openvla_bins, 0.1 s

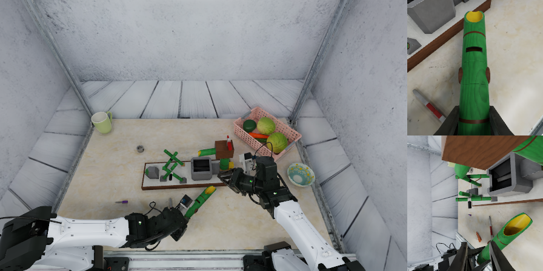R 68 156 779, -78 -7 62, 48 57 67, 26. L -72 308 794, 45 7 89, 75 52 -42, 33. Camera 881, 0 -65 -76

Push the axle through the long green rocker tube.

125 131 128 124 132 124 71 122 118 124 128 129 131 0
